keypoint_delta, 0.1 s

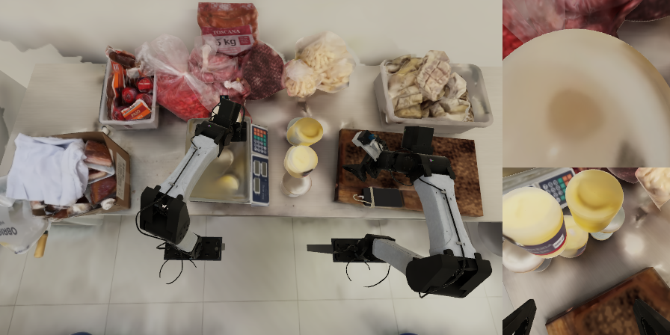R 330 749 277, -57 72 40, 58 1 82, 94. L -93 795 397, -2 86 51, 100 2 0, 94. Camera 954, -1 95 30, 100 1 0

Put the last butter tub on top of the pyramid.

R500500500497500496502500504 L500502501505499500496500500
